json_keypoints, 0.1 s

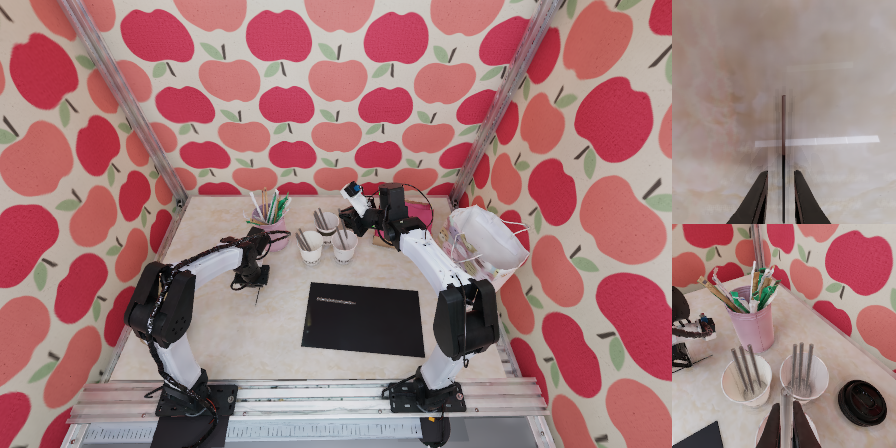R 446 -87 241, 52 73 -44, 81 -58 0, 7. L 328 194 21, 11 0 -99, -5 -100 -1, 18. Camera -114 -48 890, 63 -2 -78, -1 -100 1
{"right": {"points": [383.0, -173.7, 294.6, 434.7, -78.5, 241.3, 457.0, -94.5, 241.4]}, "left": {"points": [315.0, 194.1, 140.0, 326.6, 175.1, 20.6, 328.6, 213.3, 20.8]}}

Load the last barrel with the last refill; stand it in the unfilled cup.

{"right": {"points": [383.5, -174.8, 244.8, 436.7, -80.1, 193.0, 453.2, -91.4, 192.9]}, "left": {"points": [317.9, 192.5, 132.3, 329.0, 173.3, 12.7, 330.8, 212.4, 13.0]}}
